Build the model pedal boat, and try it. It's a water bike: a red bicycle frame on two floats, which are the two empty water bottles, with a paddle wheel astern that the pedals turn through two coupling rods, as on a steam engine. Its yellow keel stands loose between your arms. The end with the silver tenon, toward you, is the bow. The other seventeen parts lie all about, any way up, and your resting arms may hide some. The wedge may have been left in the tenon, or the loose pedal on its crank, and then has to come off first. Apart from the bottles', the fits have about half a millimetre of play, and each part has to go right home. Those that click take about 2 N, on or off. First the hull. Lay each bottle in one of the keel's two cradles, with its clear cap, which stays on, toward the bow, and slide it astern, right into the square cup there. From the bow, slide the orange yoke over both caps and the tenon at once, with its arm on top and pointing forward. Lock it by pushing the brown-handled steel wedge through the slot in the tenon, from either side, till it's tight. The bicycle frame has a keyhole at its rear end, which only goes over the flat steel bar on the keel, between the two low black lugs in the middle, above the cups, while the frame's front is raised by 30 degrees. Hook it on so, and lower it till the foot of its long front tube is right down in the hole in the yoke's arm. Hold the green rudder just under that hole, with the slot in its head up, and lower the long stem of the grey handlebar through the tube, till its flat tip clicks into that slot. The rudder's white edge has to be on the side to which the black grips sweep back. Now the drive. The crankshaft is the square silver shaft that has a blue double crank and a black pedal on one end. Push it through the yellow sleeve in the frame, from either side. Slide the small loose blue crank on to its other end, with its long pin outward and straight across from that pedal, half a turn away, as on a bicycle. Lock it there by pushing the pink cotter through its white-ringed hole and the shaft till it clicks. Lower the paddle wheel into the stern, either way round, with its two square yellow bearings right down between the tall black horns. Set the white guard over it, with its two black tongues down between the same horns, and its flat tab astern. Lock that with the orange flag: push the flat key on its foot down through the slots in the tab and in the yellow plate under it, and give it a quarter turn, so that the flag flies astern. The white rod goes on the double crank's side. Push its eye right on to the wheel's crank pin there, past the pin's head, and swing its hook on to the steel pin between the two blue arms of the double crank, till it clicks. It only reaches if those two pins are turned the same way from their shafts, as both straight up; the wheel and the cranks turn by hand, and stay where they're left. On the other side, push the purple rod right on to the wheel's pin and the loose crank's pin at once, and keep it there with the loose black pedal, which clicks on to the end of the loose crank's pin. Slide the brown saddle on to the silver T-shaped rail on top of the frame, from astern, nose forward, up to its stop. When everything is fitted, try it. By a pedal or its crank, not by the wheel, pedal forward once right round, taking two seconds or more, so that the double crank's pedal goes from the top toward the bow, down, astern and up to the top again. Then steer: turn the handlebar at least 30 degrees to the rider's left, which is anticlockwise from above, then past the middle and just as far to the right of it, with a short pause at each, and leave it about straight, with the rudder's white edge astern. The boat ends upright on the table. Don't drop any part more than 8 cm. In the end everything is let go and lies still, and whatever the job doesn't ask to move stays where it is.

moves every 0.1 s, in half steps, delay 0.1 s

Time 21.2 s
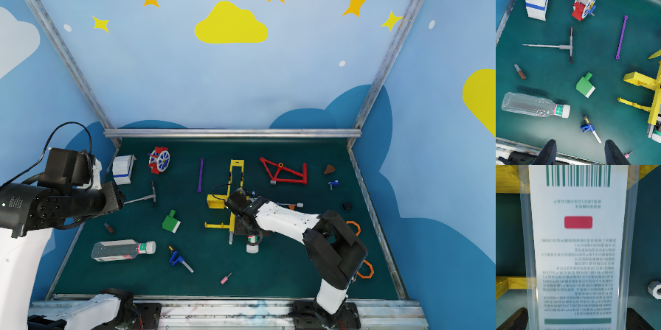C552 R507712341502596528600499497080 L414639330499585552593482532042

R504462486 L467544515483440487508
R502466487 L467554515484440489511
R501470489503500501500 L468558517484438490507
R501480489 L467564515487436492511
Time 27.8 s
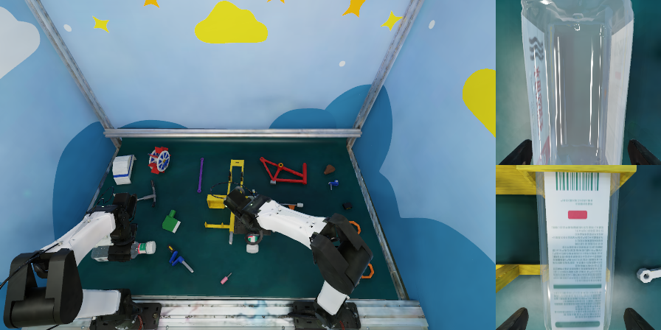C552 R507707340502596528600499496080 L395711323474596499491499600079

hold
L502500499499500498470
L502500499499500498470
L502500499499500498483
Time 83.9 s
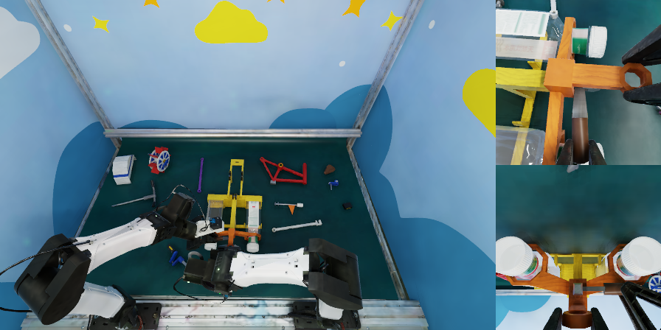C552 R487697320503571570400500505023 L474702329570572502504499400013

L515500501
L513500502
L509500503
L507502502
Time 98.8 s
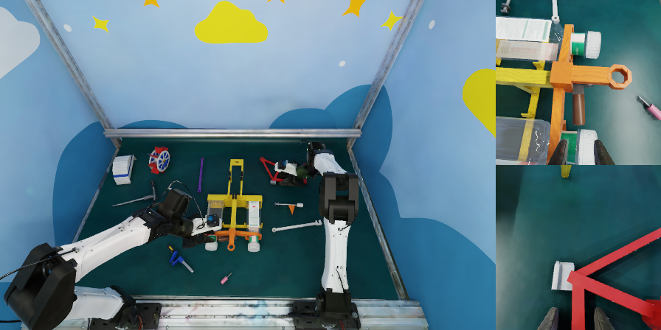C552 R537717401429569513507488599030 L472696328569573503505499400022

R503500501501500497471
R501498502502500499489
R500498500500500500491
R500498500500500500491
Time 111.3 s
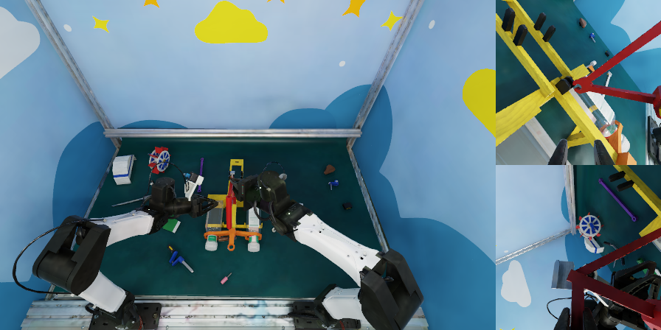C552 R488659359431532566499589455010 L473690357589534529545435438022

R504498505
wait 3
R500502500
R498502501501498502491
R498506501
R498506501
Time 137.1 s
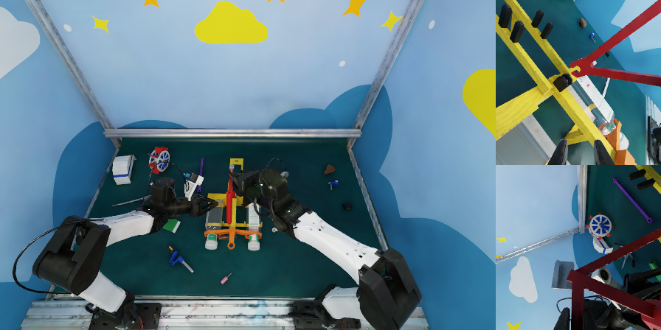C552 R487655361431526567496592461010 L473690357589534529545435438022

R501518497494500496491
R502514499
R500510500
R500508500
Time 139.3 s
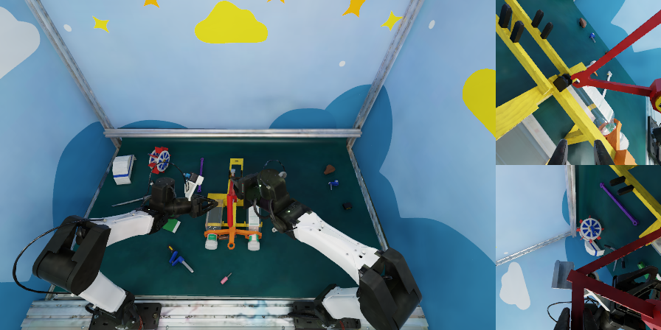C552 R488659360433532567500590456010 L473690357589534529545435438022

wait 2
R497498499
R495500497
R495498497
R495498497
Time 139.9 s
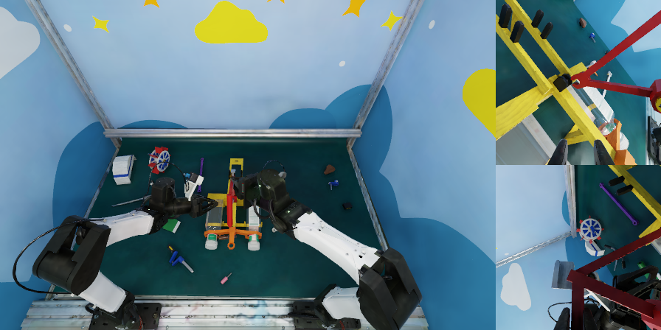C552 R488659360433532567499589455010 L473690357589534529545435438022

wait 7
R501498502
R503496503
R503496503
R501496504
R501496504
R501496504
R501494502
R501494502
R500496500
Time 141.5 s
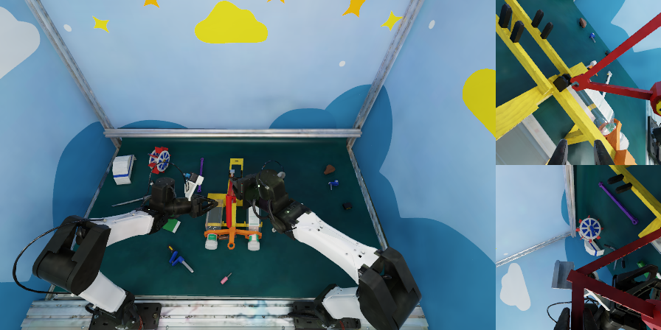C552 R487659360433533567499589455010 L473690357589534529545435438022

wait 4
R504500501
hold
hold
hold
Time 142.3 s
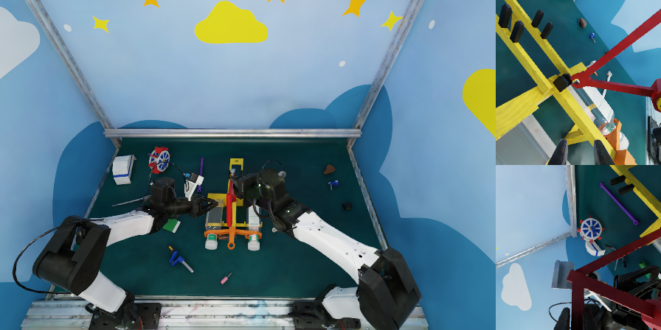C552 R488659360433532567499589455010 L473690357589534529545435438022

hold
R500500500
R501498504503500501491
R499502504
R499504504
R497506505
R497510505
R498512507
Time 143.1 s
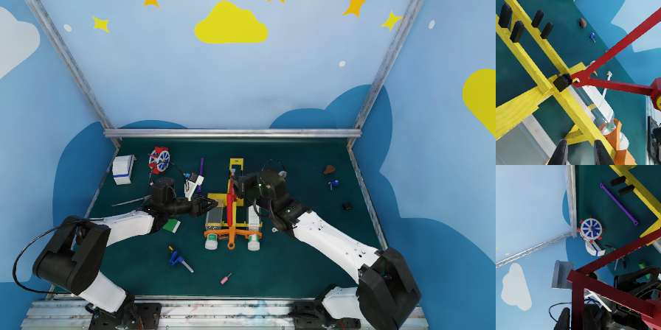C552 R488659361433532567499590455010 L473690357589534529545435438022

R499516504502498499491
R499520504
R499522504499500498491
R499522503
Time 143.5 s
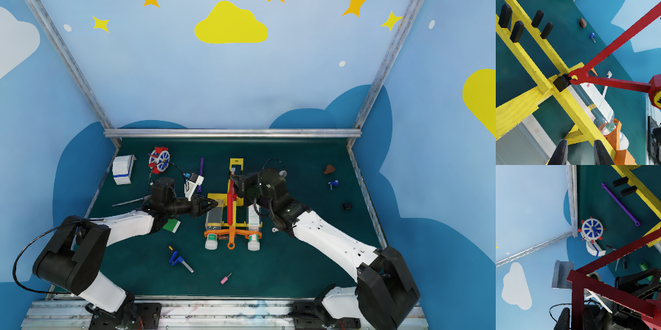C552 R488659361433531567499590456010 L473690357589534529545435438022

R498522501
R500518500
R500518500
R499518498
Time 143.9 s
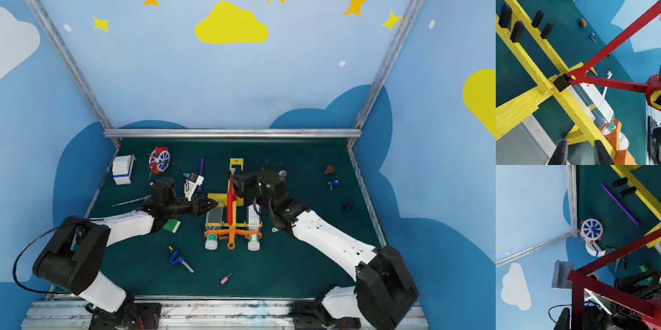C552 R488660362433532567499590456010 L473690357589534529545435438022

R499514498
R500506500
hold
hold
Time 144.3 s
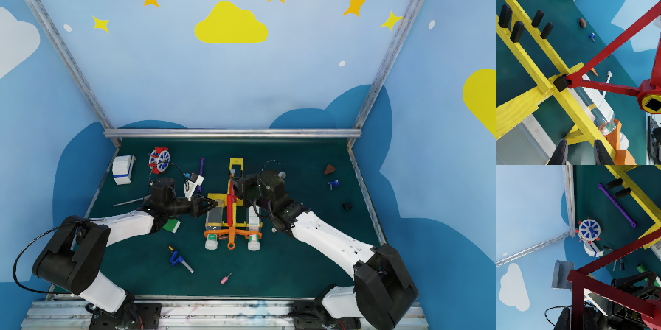C552 R488662361432532566499590456010 L473690357589534529545435438022

hold
R501502502
hold
R499506504
R499506504
R500508506
R502510506
R502510506
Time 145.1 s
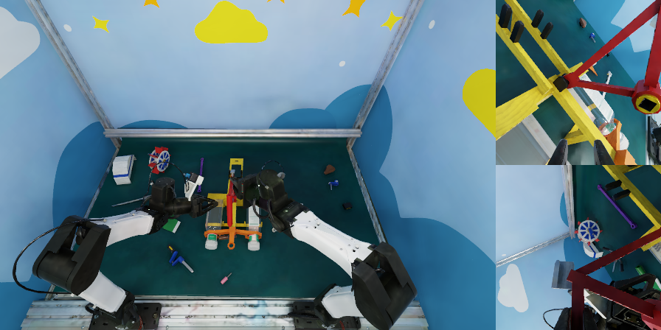C552 R488663362433532566500590456010 L473690357589534529545435438022

R502510506
R501506504
R501504502
hold
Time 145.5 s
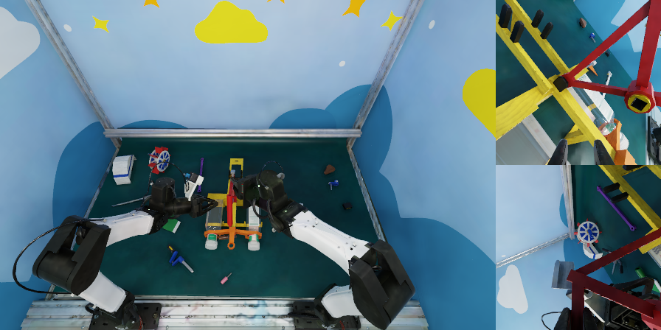C552 R488664363433532567499590456010 L473690357589534529545435438022

hold
R503490497513502502491
R503478495527506504491
R505478484537506505491
R505478477545508502491
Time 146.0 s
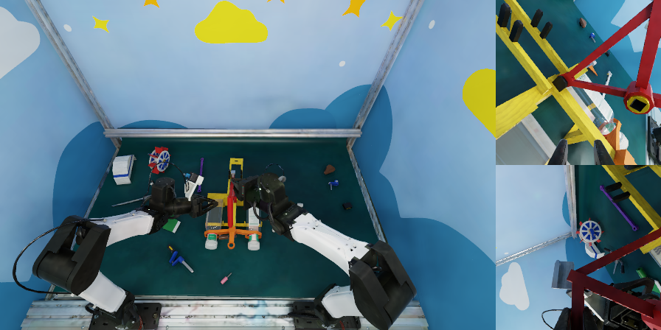C552 R488664362432528568498592460010 L473690357589534529545435438022

R506478473549508503491
R507478468550508505491
R507486468547508503491
R505490471541508503491
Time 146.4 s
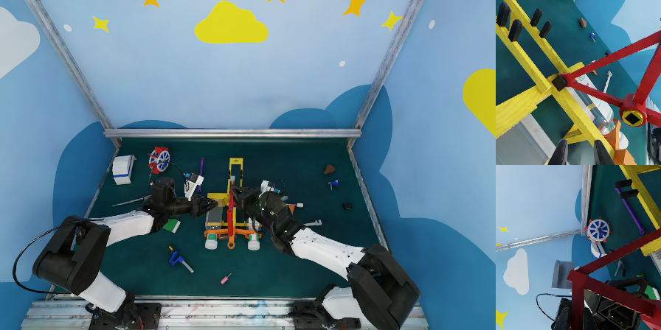C552 R488666356432515572499598479010 L473690357589534529545435438022

R506486479533506504491
R505490488524506503491
R503494491517504501491
R502496493515504499491
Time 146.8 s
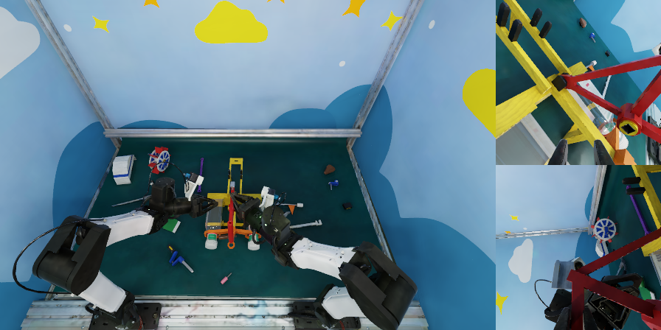C552 R488668351432505573499600492010 L473690357589534529545435438022

R501498496511504501491
R500502494510504499491
R500506494508504499491
R500508494506502498491
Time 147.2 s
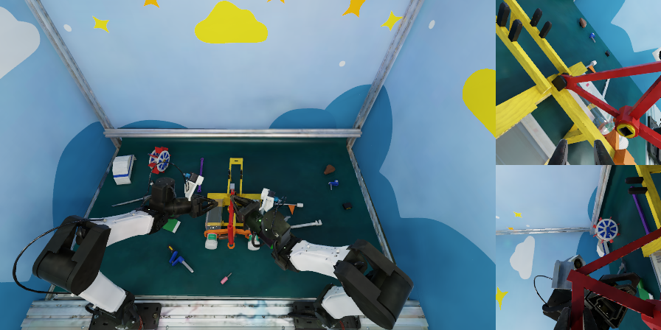C552 R488669350432502574499600496010 L473690357589534529545435438022

R500508494
R501508496
R499506498
R499506498
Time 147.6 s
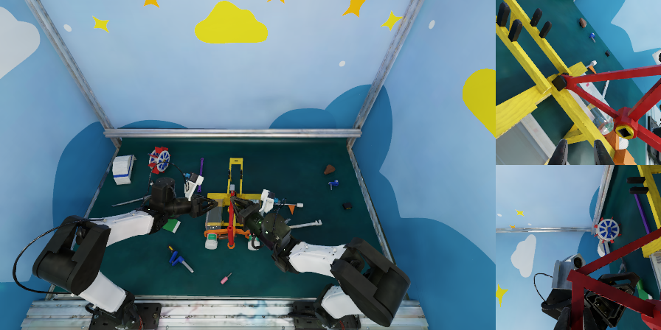C552 R488670349432500574499600499010 L473690357589534529545435438022

R499506498
R499506498
R499506498
R502506499
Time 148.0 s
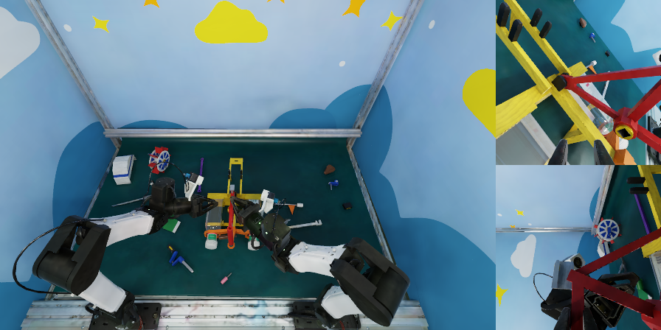C552 R488670349433500574499600499010 L473690357589534529545435438022

R502504499
R502504499
R502504499
R502504499
R502504499
R502504499
R502500499502500499491
R502498499506500500491
R499498498506502500491
R500498500509502501491
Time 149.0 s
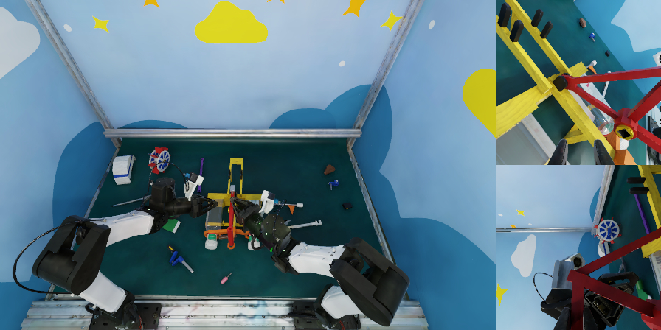C552 R488670349433500574499600500010 L473690357589534529545435438022

R499498498509502501491
R499500498511500501491
R499502498509500501491
R499504498508500499491
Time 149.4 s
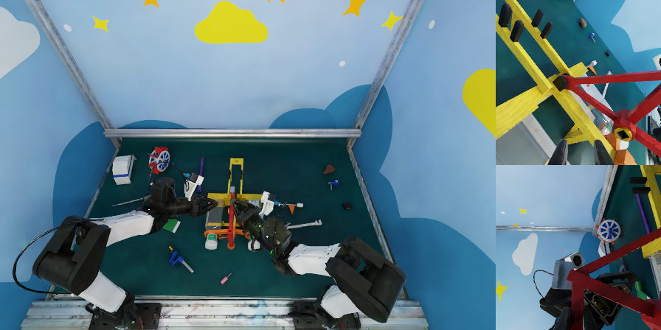C552 R488671348433497574499600503010 L473690357589534529545435438022

R498506501506500500491
R497508499506500498491
R497512499506500498491
R497518499505500496491
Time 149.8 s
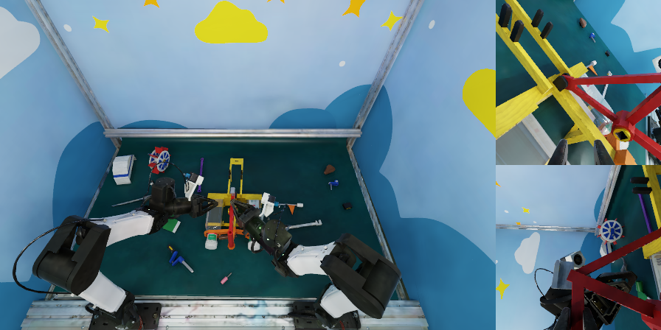C552 R488671347433495574498600505010 L473690357589534529545435438022

R496516501
R496516501502500493491
R497516503500500494491
R497516503500500494491
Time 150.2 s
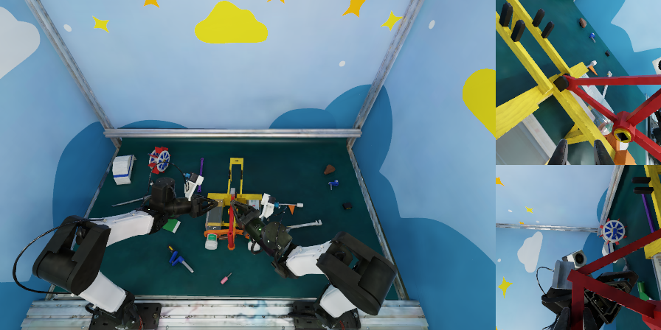C552 R488671347433493574497600507010 L473690357589534529545435438022

R497516503500500494491
R497516503500500494491
R497516503499500492491
R497516503499500492491
R497516503499500492491
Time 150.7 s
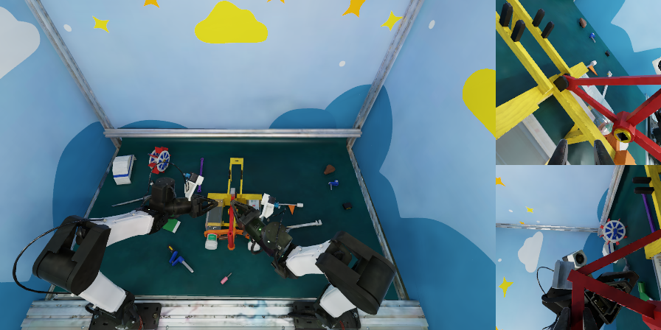C552 R488671347433492574497600508010 L473690357589534529545435438022

R497516503499500492491
R497516503499500492491
R497516503499500492491
R497516503499500492491
R499510503501498496491
R500502500502498499491
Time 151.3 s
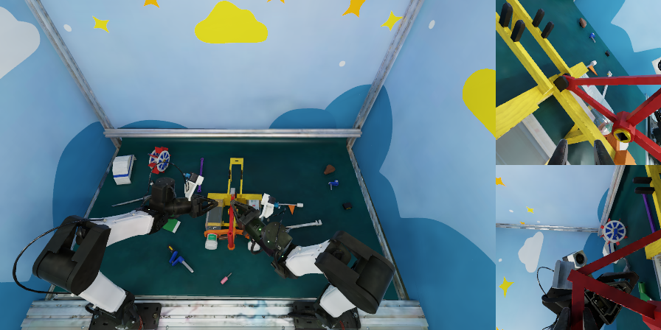C552 R488671347433492574497600508010 L473690357589534529545435438022

R498506501
R496510501503496495491
R499514503
R497518505500498494491
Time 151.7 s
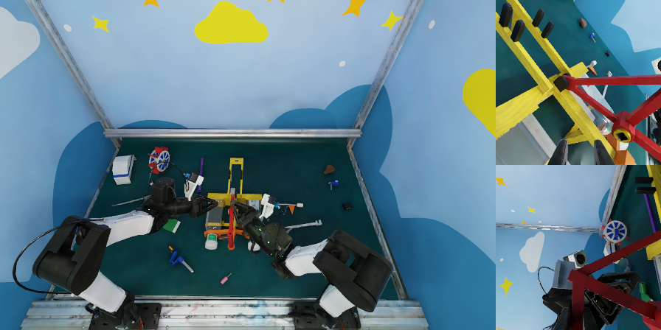C552 R488671347433491574496600509010 L473690357589534529545435438022

R497518503499500492491
R496520499498500492491
R496520499498498492491
R498520501498500492491
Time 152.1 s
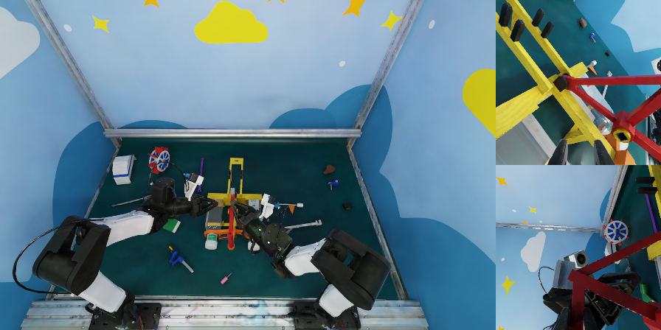C552 R488671347433490574495599509010 L473690357589534529545435438022

R496518501498500492491
R496518501498500492491
R497518503498500492491
R499518503498500492491
R497520503498500492491
R496520501497500490491
R497518503498500492491
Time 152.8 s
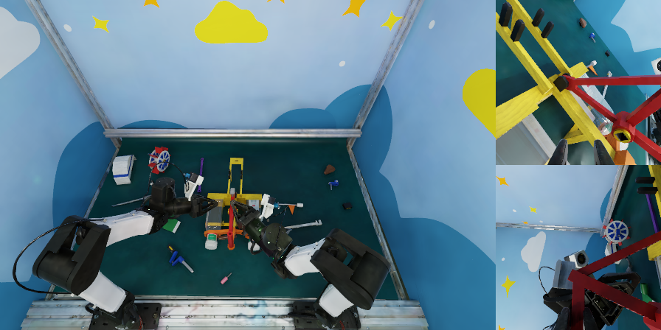C552 R488671347433489574495599510010 L473690357589534529545435438022

R499518503497500490491
R499518503497500490491
R499520503497500490491
R499520503497500490491
R498512501500498494491
R500504500501498497491
R501508502
R498512501
R499516503501498496491
R499520504500498494491
R497520503499498492490
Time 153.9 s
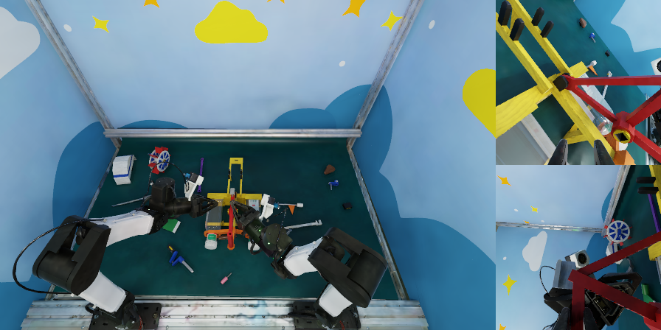C552 R488671347433488574494599511011 L473690357589534529545435438022

R496520501498498492491
R496520501498498492490
R496520501498498492490
R496520501498500492491
R496520501498500492490
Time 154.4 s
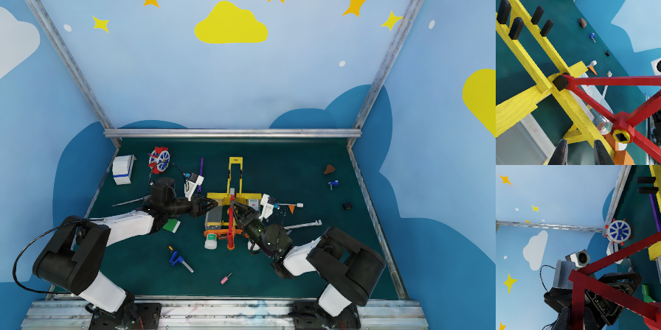C552 R487671347433488573494599512011 L473690357589534529545435438022

R497520503498500492490
R499520504496500493490
R499520504496500493490
R499520504496500493491
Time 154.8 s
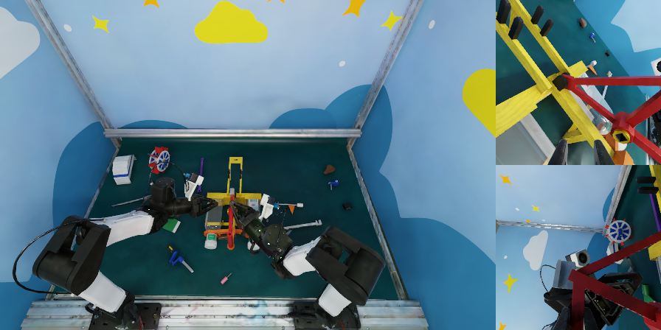C552 R487671347433487573494599512011 L473690357589534529545435438022

R499520503496500493490
R499520503496500493490
R499520503496500493490
R499520504496500493490
R499520504496500493490
R499512503499498496490
R498504501499496498490
R497508503
R497512503
R498514507499498496490
R499516509
R499518511496500495490
R500522513496500493490
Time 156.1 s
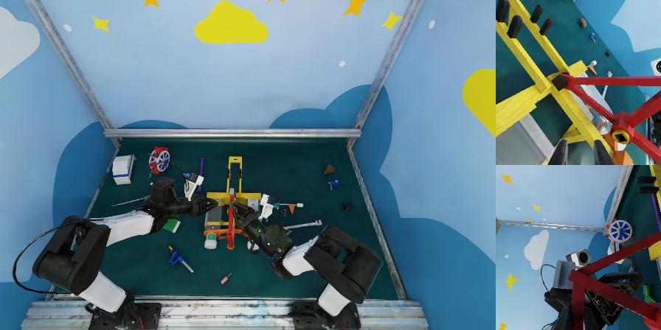C552 R487671347433486573494599513011 L473690357589534529545435438022

R499522511494500494490
R496522508494500494490
R496522508494500494490
R496522508494500494490
R496522508494500494490
R496522508494500494490
R496520508494500494490
R496522508494500494490
R496522508494500494490
R496522508494500494490
R496522508494500494490
R496522508494500494490
R496522508494500494490
R496522508494500494490
R496522508494500494490
R495516504496498495490
R496510499497496497490
R495514504496496495490
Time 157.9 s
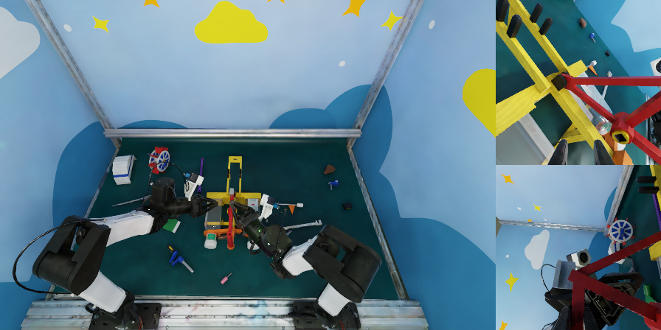C552 R487671347433486573493599513011 L473690357589534529545435438022

R496518506494496496490
R497520509494498496490
R497522511494498494490
R499522515494500494490
R499524517494500494490
R496524514494500494490
R495522510494500494490
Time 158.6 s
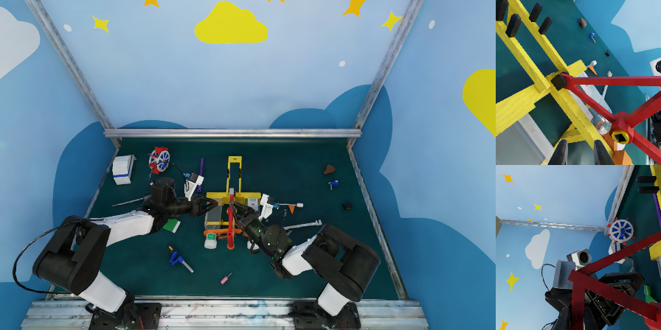C552 R487671347433485572493599513011 L473690357589534529545435438022

R495522510494500494490
R495522510494500494490
R495522510494500494490
R495522510493500492490
R495522510493500492490
R495522510493500492490
R495522510493500492490
R495522510493500492490
R495522510493500492490
R495522510493500492490
R495522510493500492490
R495522510493500492490
R495522510493500492490
R495522510493500492490 L503494470486506496500
R495522510493500492490 L505490439472510490500
R495522510493500492490 L505490437472510490500
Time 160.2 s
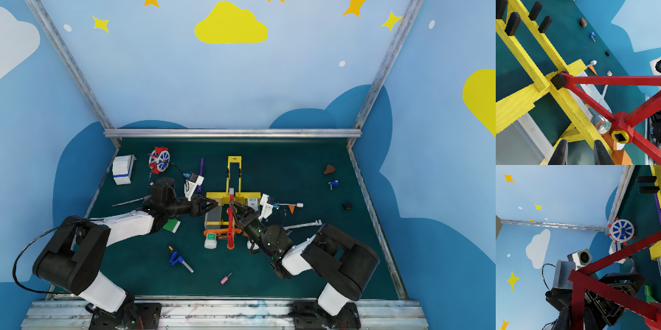C552 R487671347433485572492599514011 L473690356590534529544434440022

R495522510493500492490 L504482423467512488500
R495522510493500492490 L505480412463516485500
R495522510493500492490 L506486420467516488500
R495522510493500492490 L508492415468518485500
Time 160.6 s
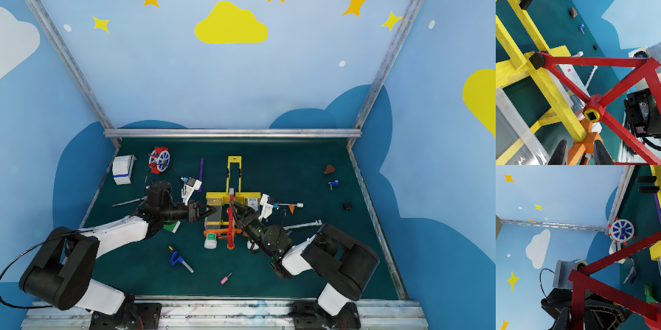C552 R487671347433485572492599513011 L472687347592532521538424447022

R495524510493500492490 L507502412469518483500
R495522510493500492490 L504522402465520484500
R495522510493500492490 L501528407468518485500
R495522510493500492490 L502524423475516487500
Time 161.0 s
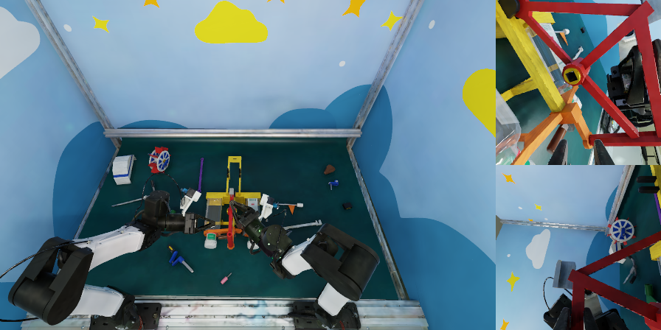C552 R487671347433485572492599513011 L472689335595529510531415458022

R495522510493500492490 L502520434480514490500
R495522510493500492490 L502512447484512490500
R495522510493500492490 L500510456487510492500
R495522510493500492490 L500510462489510493500
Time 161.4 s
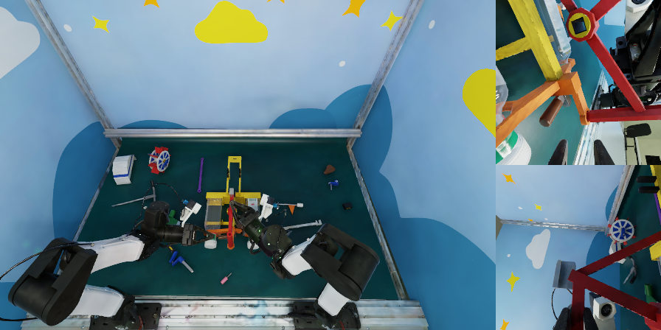C552 R487671347433485572492599513011 L472694327596527503526410466022

R495522510493500492490 L500508466490508495500
R495524510493500492490 L500510468491508497500
R495524510493500492490 L500512468489508497500
R495522510493500492490 L500512468489508497500
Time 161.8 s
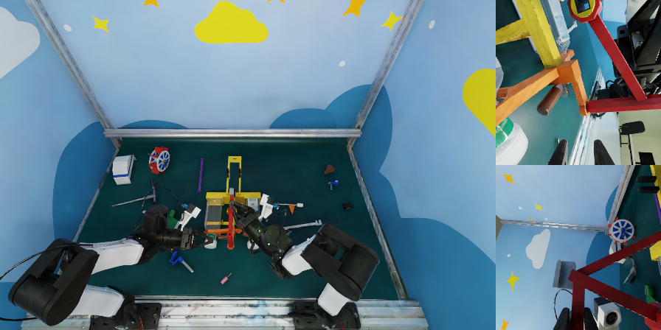C552 R487671347433485572492599513011 L471695324597525501524408468022

R495522510493500492490 L498514469489508497500
R495522510493500492490 L499512471489508499500
R495522510493500492490 L501510477491506499500
R495524510493500492490 L502508480493506498500
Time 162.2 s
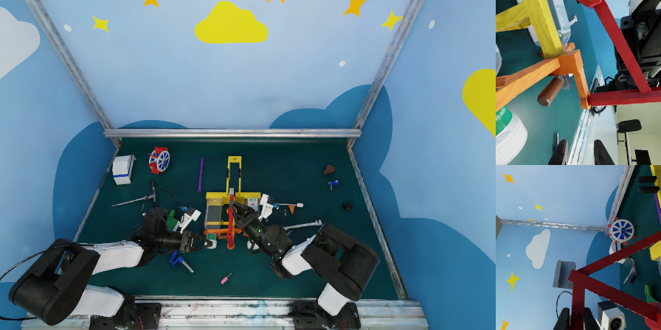C552 R487671347433485572492599513011 L471696322597525499524407470022

R495522510493500492490 L500508481493506498500
R495522510493500492490 L501506483493506498500
R495522510493500492490 L501506483493506498500
R495522510493500492490 L499504485494504500500
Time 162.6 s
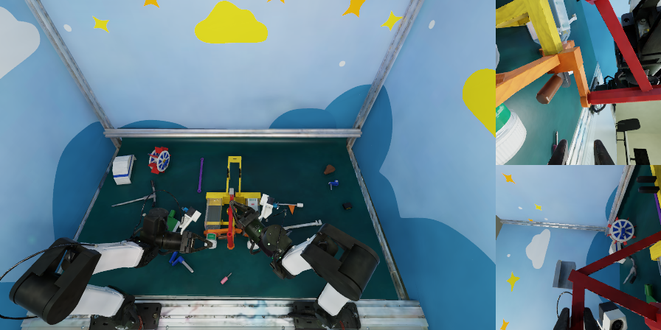C552 R487671347433485572492599513011 L471697321597524498523407471022

R495522510493500492490 L501504489
R495524510493500492490 L500502494
R495524510493500492490
R495522510493500492490
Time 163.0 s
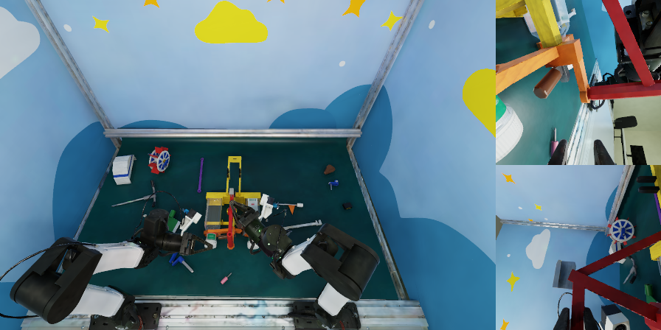C552 R487671347433485572492599513011 L471697319597524496522407472022

R495522510493500492490
R495522510493500492490
R495522510493500492490
R496514506492498496490
R497506503492496501490
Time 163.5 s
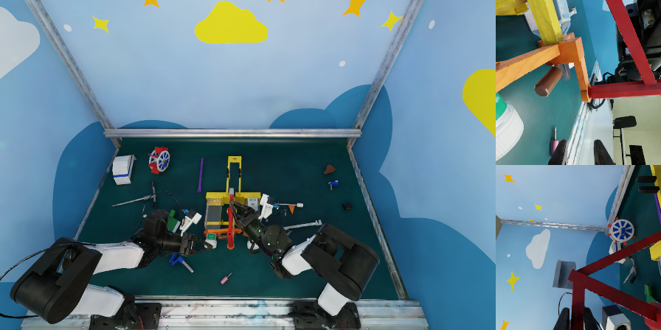C552 R487671347433485572492599513011 L471697319597524496522406473022

R497506505492496501490
R496506508489496499490
R497504511489498499490
R501502515489498499490
